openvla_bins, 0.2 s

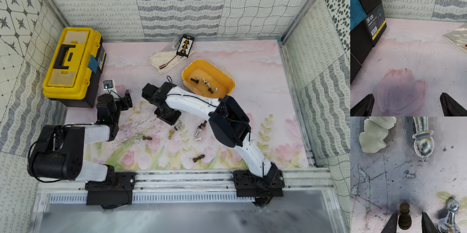R -28 18 873, 3 39 92, 84 49 -24, 29. L -262 -105 862, -8 -67 74, 100 -10 2, 84. Camera 838, -2 -36 -93

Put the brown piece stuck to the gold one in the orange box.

128 128 130 128 128 128 89 128 128 128 128 128 128 255
